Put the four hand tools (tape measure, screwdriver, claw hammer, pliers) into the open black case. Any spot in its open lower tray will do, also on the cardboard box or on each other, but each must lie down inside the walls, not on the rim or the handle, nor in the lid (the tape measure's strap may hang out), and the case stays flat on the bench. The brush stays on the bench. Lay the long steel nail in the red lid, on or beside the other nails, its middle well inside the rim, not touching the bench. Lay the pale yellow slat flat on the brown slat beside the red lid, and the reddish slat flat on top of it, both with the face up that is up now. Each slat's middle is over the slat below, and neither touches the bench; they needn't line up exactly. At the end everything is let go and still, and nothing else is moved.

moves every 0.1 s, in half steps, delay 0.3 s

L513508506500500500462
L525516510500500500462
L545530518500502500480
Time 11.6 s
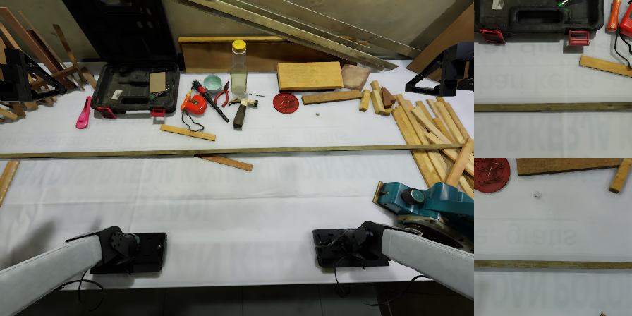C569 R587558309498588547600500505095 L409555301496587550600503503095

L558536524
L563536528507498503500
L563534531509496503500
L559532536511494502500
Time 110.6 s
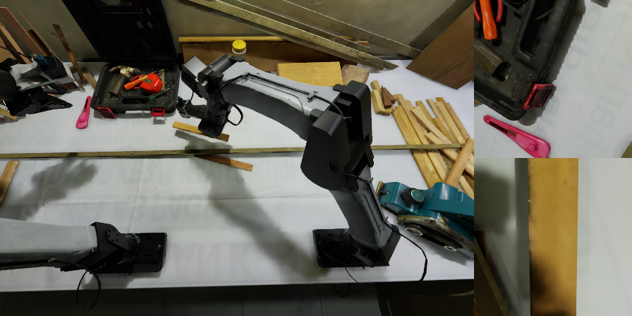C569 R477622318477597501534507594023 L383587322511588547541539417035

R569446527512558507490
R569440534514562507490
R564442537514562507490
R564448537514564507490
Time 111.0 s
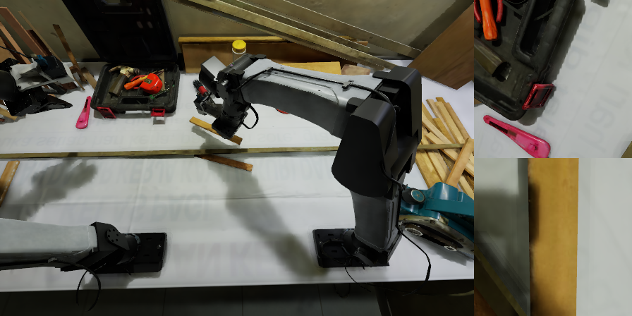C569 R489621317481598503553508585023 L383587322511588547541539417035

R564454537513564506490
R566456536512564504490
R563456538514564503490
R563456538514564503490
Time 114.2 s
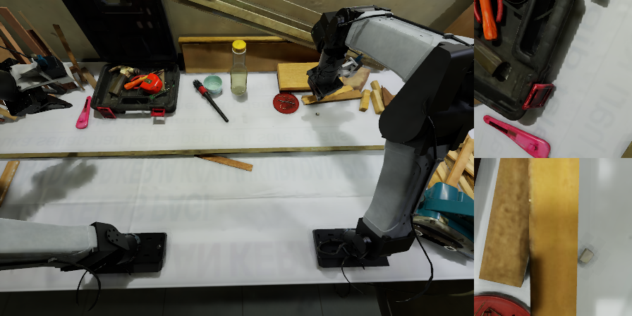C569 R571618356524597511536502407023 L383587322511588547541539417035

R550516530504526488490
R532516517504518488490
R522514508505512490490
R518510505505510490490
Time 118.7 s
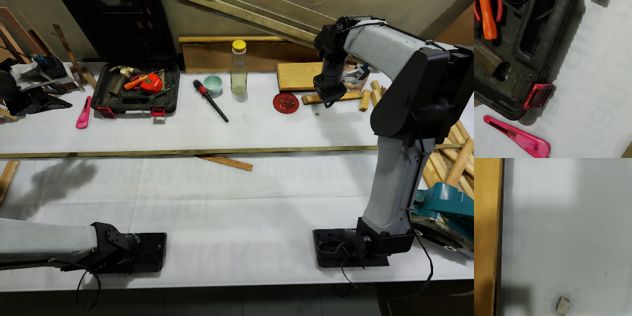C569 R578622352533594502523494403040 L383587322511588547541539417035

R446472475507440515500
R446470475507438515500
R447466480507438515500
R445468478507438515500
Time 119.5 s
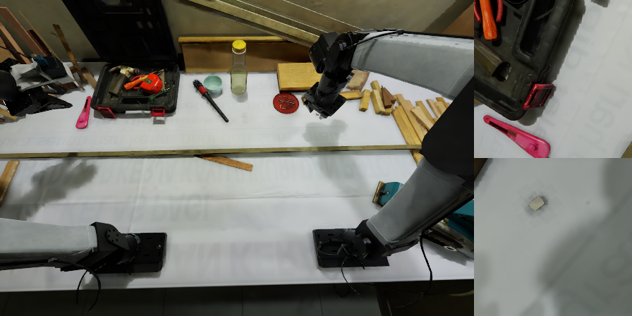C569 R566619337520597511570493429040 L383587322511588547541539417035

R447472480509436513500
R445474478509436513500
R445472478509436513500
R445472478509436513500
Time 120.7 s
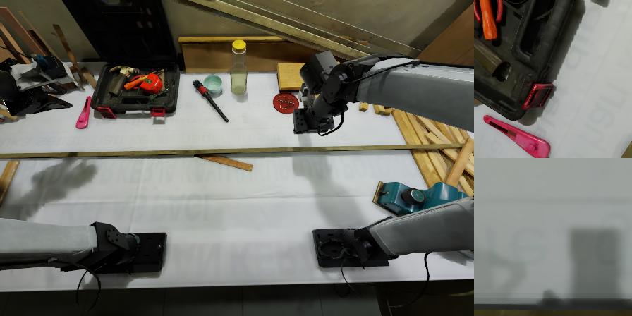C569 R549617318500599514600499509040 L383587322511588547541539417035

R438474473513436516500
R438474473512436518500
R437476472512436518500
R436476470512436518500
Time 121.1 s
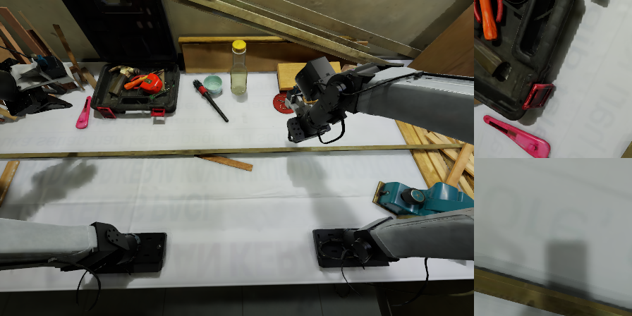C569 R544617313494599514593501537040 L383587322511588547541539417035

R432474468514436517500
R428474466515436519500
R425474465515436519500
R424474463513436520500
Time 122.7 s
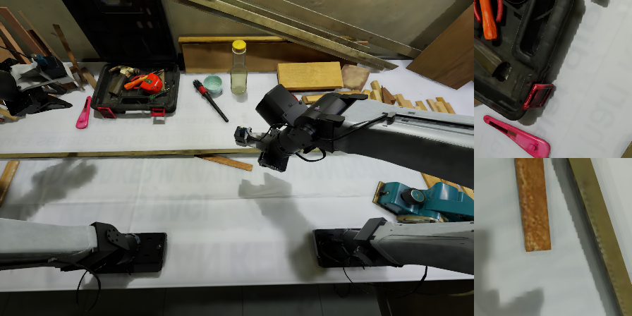C569 R517616294476597507532501595040 L383587322511588547541539417035

R463474495504488517500
R466476498504490517500
R471476502504492517500
R471474502504494517500
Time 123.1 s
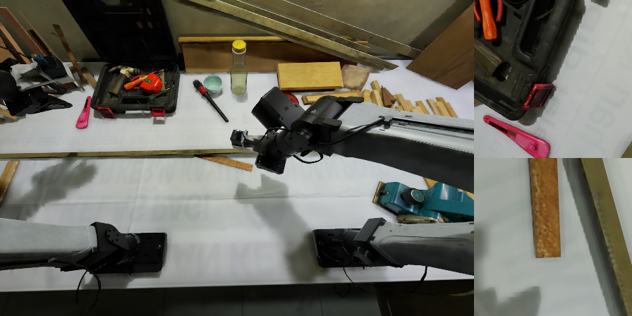C569 R515616292475597507529501596040 L383587322511588547541539417035

R471476502504494517500
R471476502504494517500
R473476503504494514500
R481478503504496509500
R488482503504498507500
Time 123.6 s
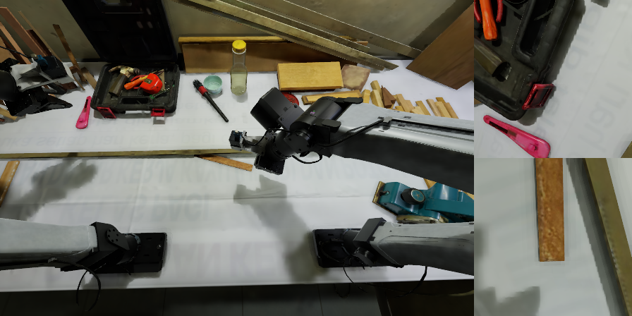C569 R514616292474596506527501596040 L383587322511588547541539417035

R493486504
R498494501
hold
hold
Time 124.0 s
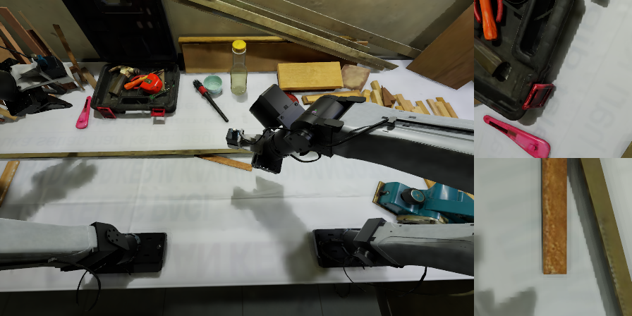C569 R511613292469595507525501597040 L383587322511588547541539417035

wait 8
R491512504
R479524509
R461546513
R450568518
R450578518
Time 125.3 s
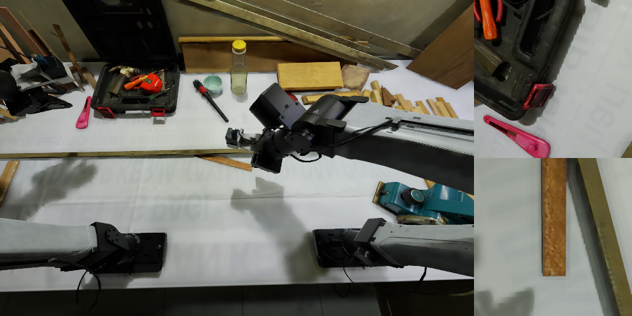C569 R510613292468594508524500597040 L383587322511588547541539417035

R453572519
R463554519
R469544518502504503500
R476540515
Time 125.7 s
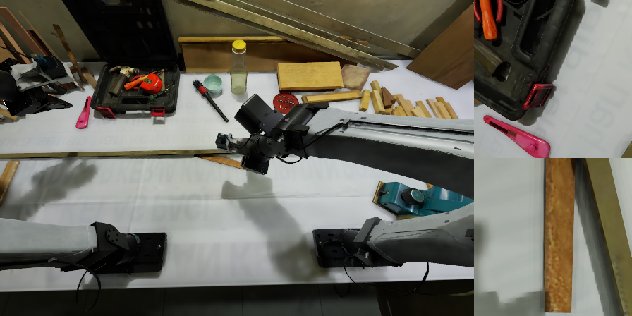C569 R504622293470595506523501597040 L383587322511588547541539417035

R482540512
R485540507
R487536506
R489534505
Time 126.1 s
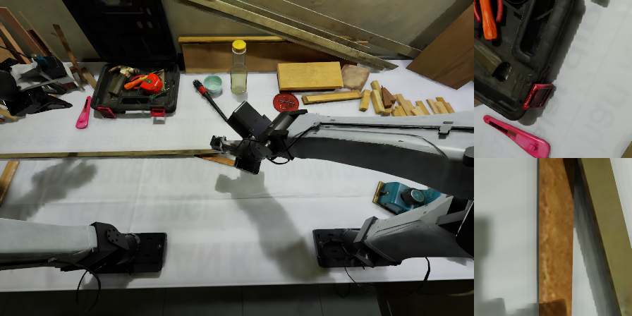C569 R499628295469595507524501597040 L383587322511588547541539417035

R493530504
R495528503
R495528503
R495528503
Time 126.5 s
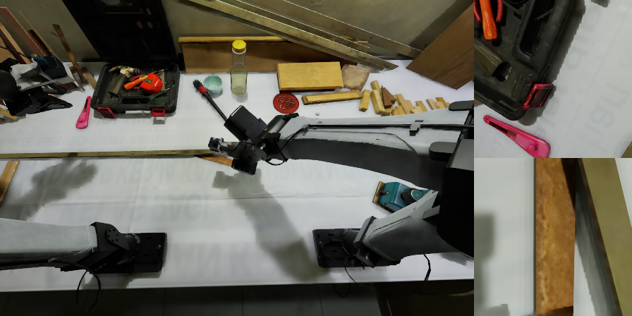C569 R497631296468594507524500597040 L383587322511588547541539417035

R497530502
R498526501
R500520500
R500518500
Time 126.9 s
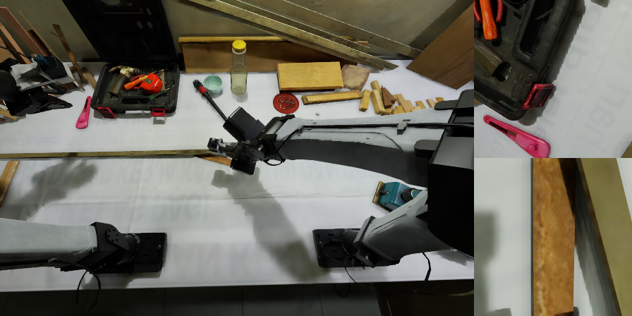C569 R496633296468594508524500597040 L383587322511588547541539417035

R502518499
R503516501
R503510501
R502504499
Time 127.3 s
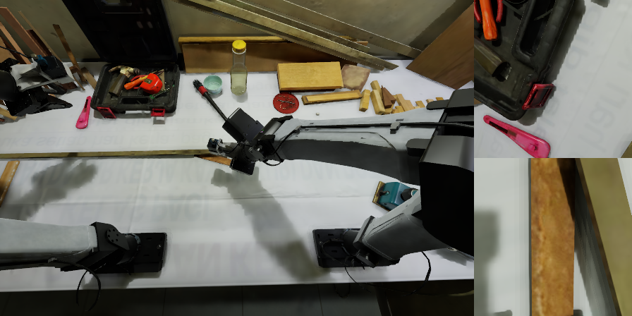C569 R496634296468594508524500597040 L383587322511588547541539417035

hold
hold
hold
R502502499500500500471
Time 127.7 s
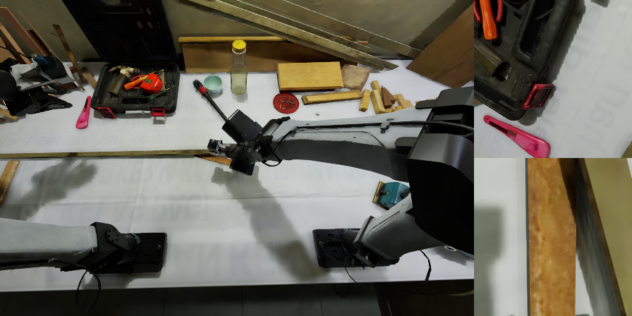C569 R496635296469595507525501597040 L383587322511588547541539417035

R502502499500500500471
R502502499500500500484
R503502498500500500488
R503502498500500500488
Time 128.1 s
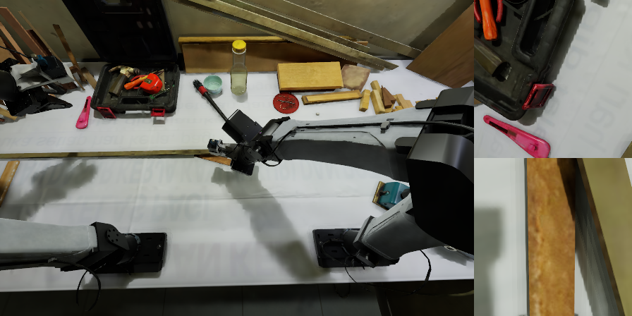C569 R496635297468595508525501597025 L383587322511588547541539417035

R503504498499500498488
R503502498
R503502498
R503502498
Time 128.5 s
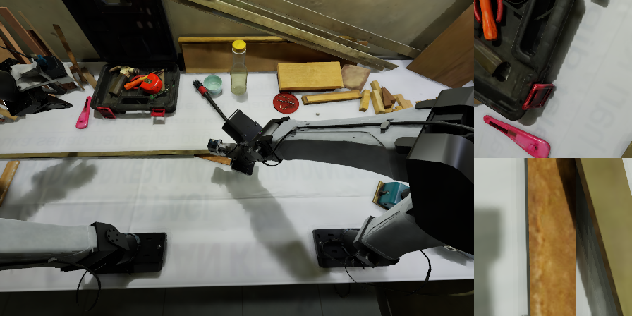C569 R496635297468594508525500597023 L383587322511588547541539417035

R503502498
R503502498
R503502498
R503502498
R503502498
R503502498
R503502498
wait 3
R497500492
R492496484
R484496472
R480498465
R479496464
R484496468
R487498473
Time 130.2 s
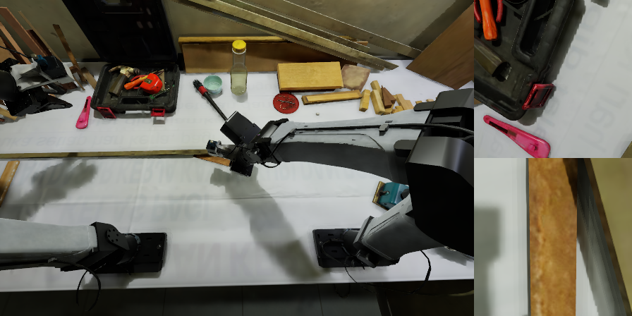C569 R495635295469595508525500597023 L383587322511588547541539417035

R489498476
R489498476
R489498476
R491498475
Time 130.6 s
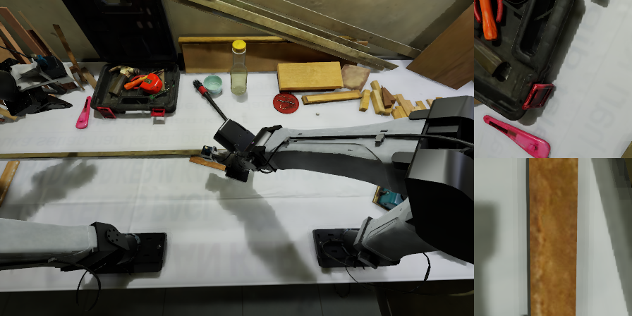C569 R492635291469595508525500597023 L383587322511588547541539417035

R493498478
R496498483
R499498487
R500498488
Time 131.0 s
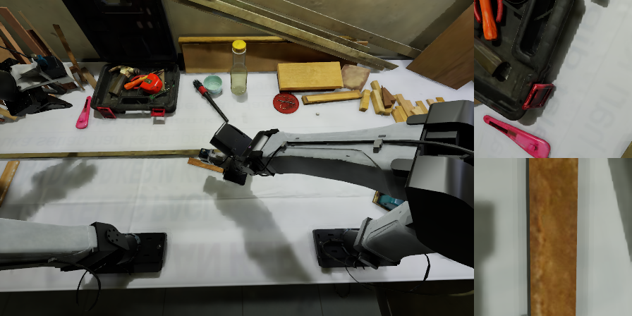C569 R491635289469595509525499597023 L383587322511588547541539417035

R500498488
R498498489
R499498491
R498498494
R500498496
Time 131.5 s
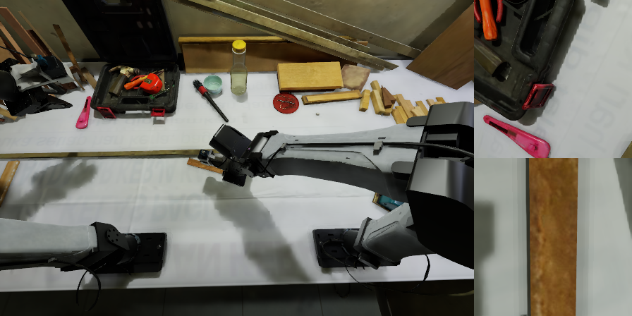C569 R490635288469595508525499597023 L383587322511588547541539417035

hold
hold
hold
hold
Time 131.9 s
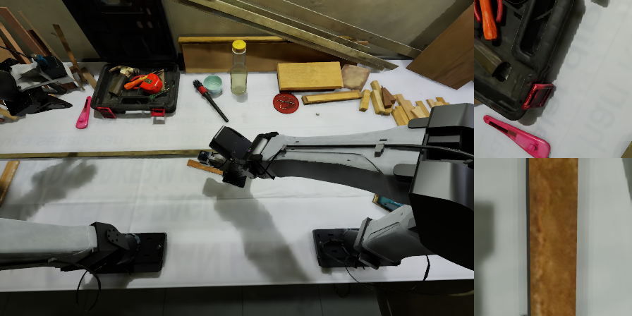C569 R490635287469595508525500597023 L383587322511588547541539417035

R498486501
R498474501
R502454503
R502434511
R517424527505504504490
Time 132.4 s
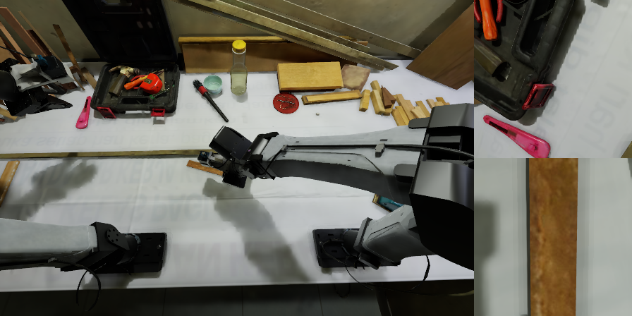C569 R491635287469595507525501597023 L383587322511588547541539417035

R529420545507510507490
R548432560508520505490
R564448566507528503490
R573466562503536498490
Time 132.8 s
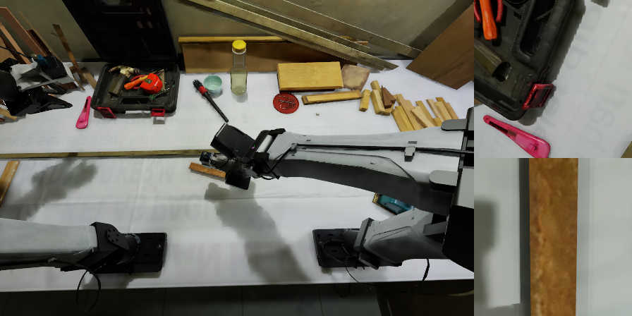C569 R494630284472596503526504597023 L383587322511588547541539417035

R578476559502542496490
R574478564502550496490
R571478566505554497490
R568476568505556497490
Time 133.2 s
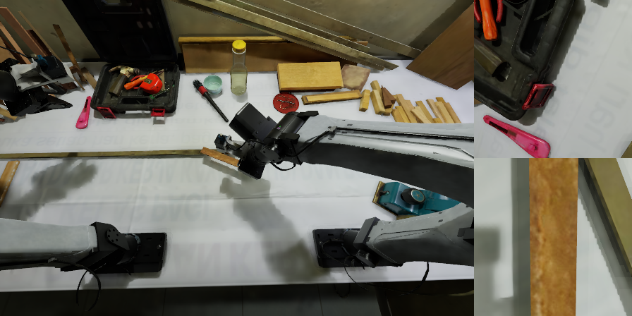C569 R504624292472596506540505592023 L383587322511588547541539417035

R567478567505556497490
R564478566507558496490
R562478567507558496490
R559476566508560495490
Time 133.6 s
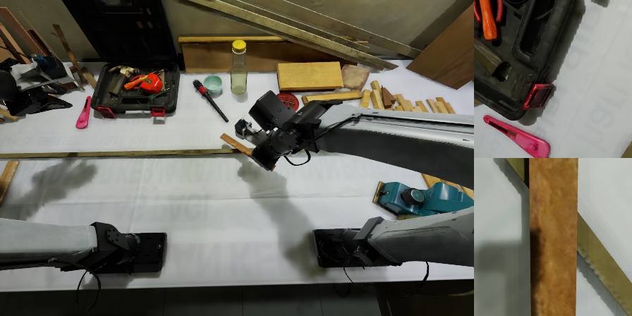C569 R515623298476597509562508578023 L383587322511588547541539417035

R559474569508560495490
R554470572511560495490
R551468576511560495490
R550472577511560495490
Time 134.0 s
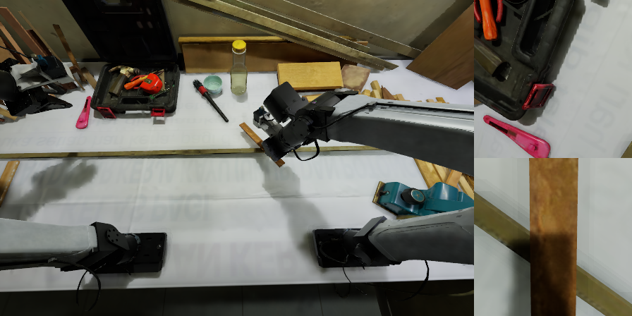C569 R525623303483598511581508557023 L383587322511588547541539417035

R553476575510560494490
R555484574509562492490
R557488570509562492490
R558486572509562492490
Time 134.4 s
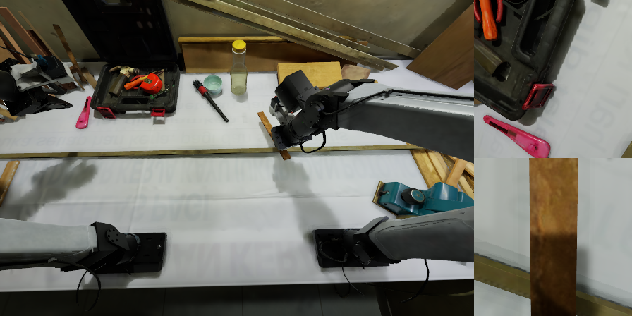C569 R533620310488598515594507532023 L383587322511588547541539417035

R558484572509562492490
R558484575511562491490
R558486572510562489490
R562486570510562489490
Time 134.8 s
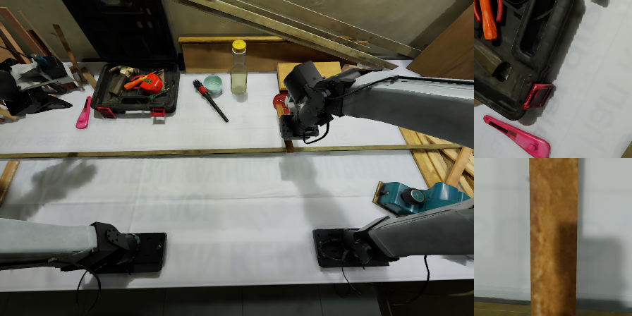C569 R540620317494598517600505503023 L383587322511588547541539417035

R563486571510562489490
R564486570510562489490
R566486569511562488490
R566486569510560486490
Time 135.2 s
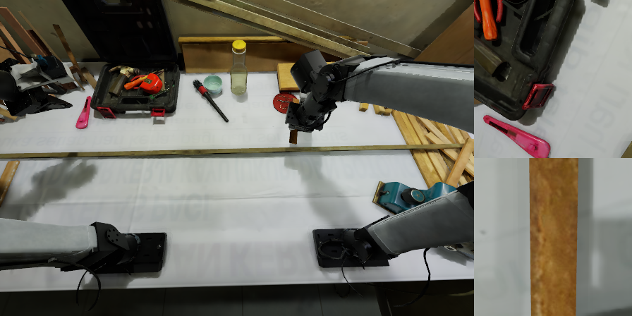C569 R546619324501598517597504474023 L383587322511588547541539417035

R569486570510562486490
R571486573510562486490
R574486571510562486490
R576488570511562484490
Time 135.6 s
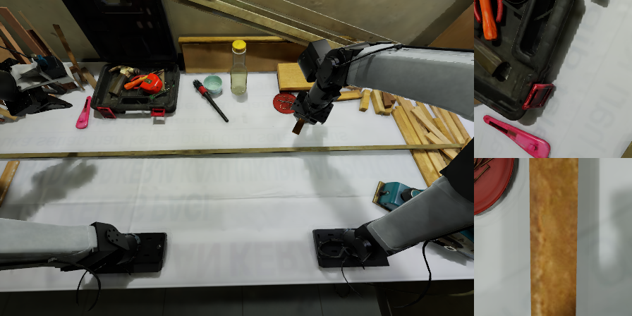C569 R553618332507598517585503448023 L383587322511588547541539417035

R576488570511562484490
R578490573510560482490
R581490574508560483490
R586490575508560483490
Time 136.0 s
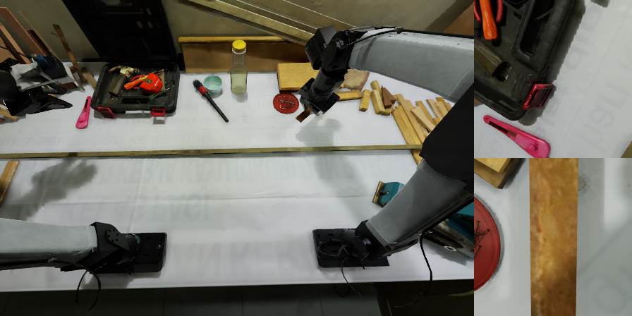C569 R560617341514598516566503425023 L383587322511588547541539417035

R588492574507558481490
R589498571507554481490
R587504568504548481490
R571504540501536483490
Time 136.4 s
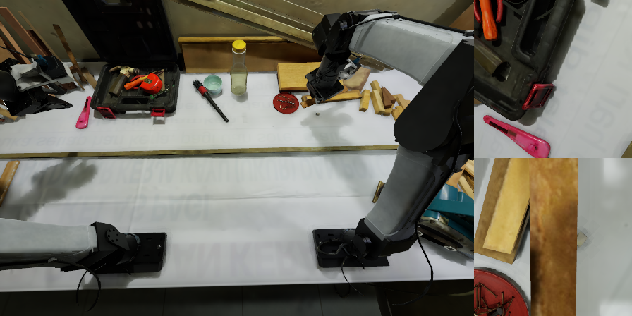C569 R568616353520597514543505410023 L383587322511588547541539417035

R563514528498528482490
R557520518496522483490
R549516521499516484490
R544526512499512484490
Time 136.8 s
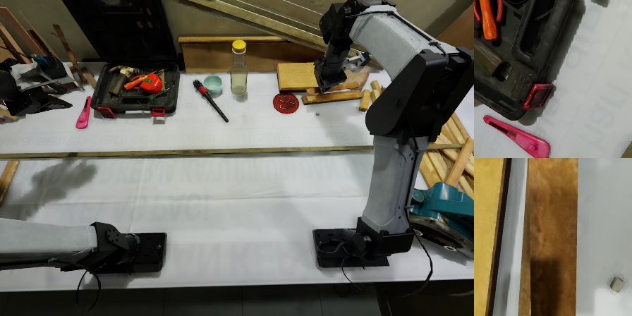C569 R576617364524596513522507403023 L383587322511588547541539417035

R538530504497508485490
R533530507500506486490
R533534510502506484490
R532532513502504484490
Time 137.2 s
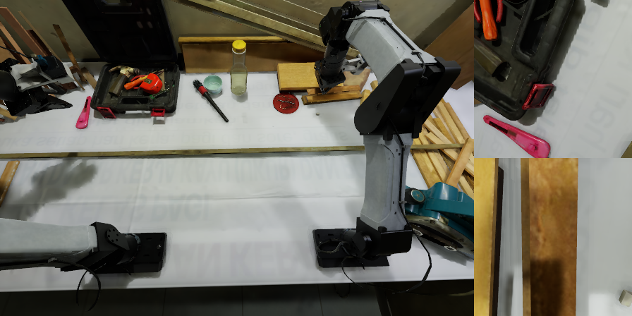C569 R578620366526596510516506401023 L383587322511588547541539417035

R531528515505504485490
R531524518505504485490
R531526515503504486490
R530524517505504485490
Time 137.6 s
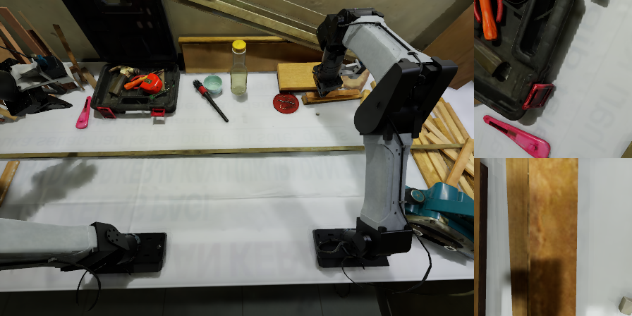C569 R578624365526596508514504401023 L383587322511588547541539417035

R530518517505502485490
R530514514505502485490
R532510513503502486490
R531508511503502486490
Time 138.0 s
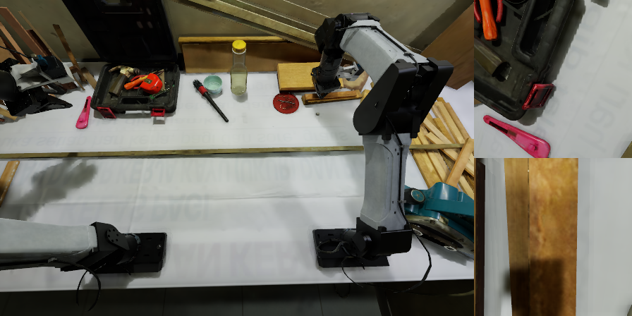C569 R578627366527596508513504401023 L383587322511588547541539417035

R532504513503502486490
R529506512503502486490
R526504512503502486490
R523502509503502491490
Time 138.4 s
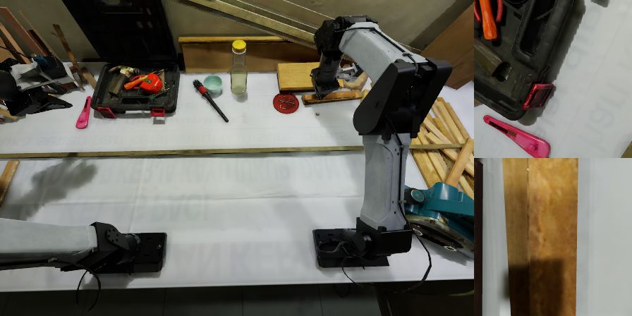C569 R578628366527596508513505401023 L383587322511588547541539417035

R515494509503500493490
R509492506
R502494503
hold
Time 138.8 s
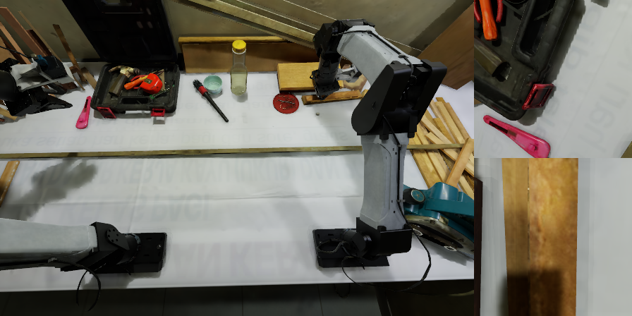C569 R581629367532594508513504401023 L383587322511588547541539417035

R496502498
R496502498
R498502497
R497502495
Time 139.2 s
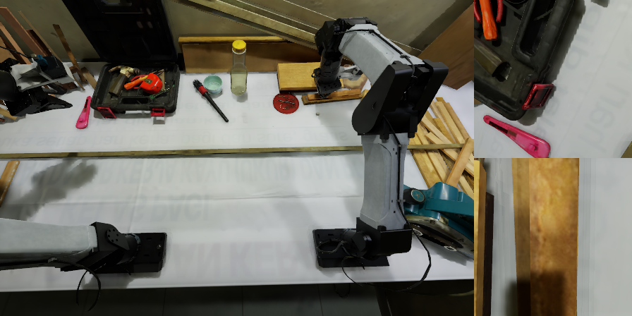C569 R582628368533594510512506401023 L383587322511588547541539417035

R497502495
R497502495
R498502497
hold
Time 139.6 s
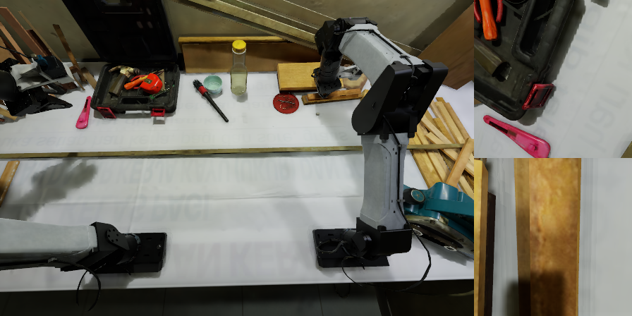C569 R582628368533594510513506401023 L383587322511588547541539417035

hold
hold
hold
R499498503501500502518
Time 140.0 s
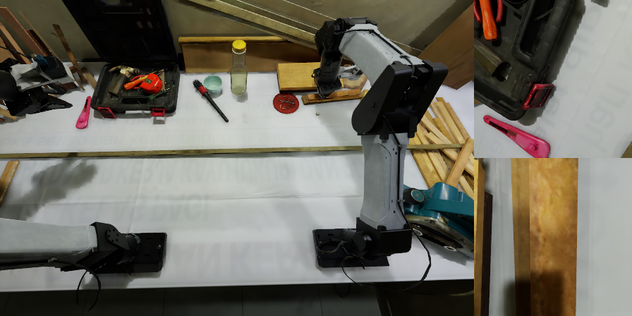C569 R582628368533594509513505401023 L383587322511588547541539417035

R500496504501500502518
R499484503501500502513
R498472504
R498454501504500502500
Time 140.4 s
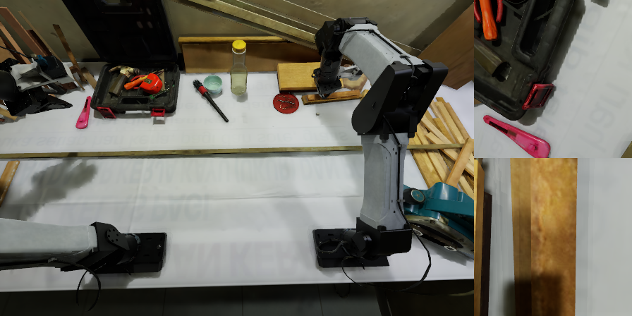C569 R582628367533594509513505401033 L383587322511588547541539417035

R499444498506500501500
R498436482
R498418475
R498408468506502501500
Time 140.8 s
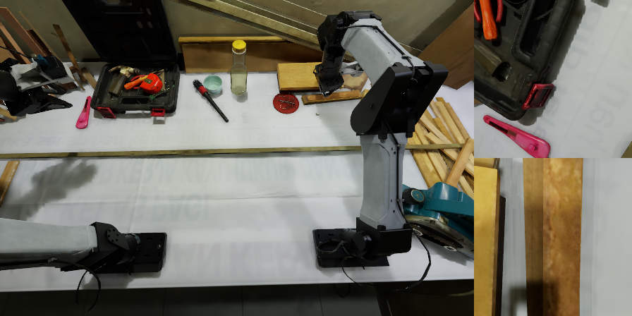C569 R582625368533594510513506401040 L383587322511588547541539417035

R498406463504502502500
R496408443
R497416421
R496432438506502501500
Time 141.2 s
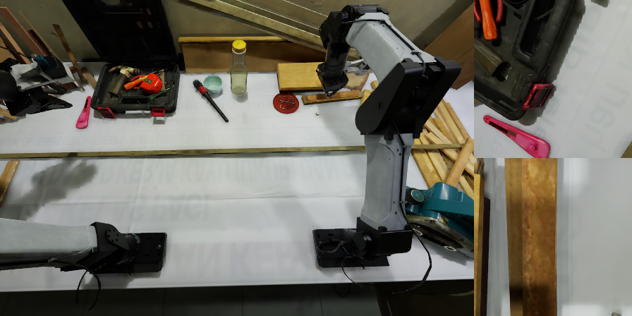C569 R583620364533594507513503401040 L383587322511588547541539417035

R492438484517502504500
R490458514518502503500
R491478508511502502500
R492480505509502503500
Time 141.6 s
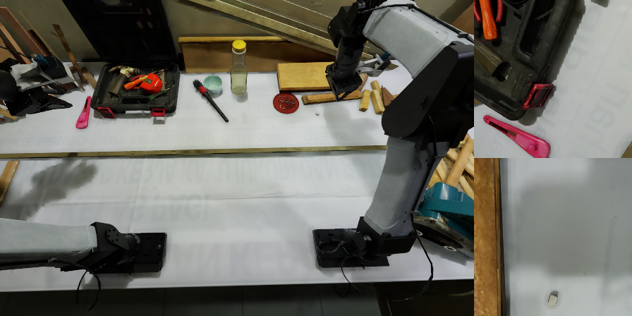C569 R584611352534594503513498401040 L383587322511588547541539417035

R492480505509502503500
R493480504508502502500
R495480503508502502500
R497482502506500501500
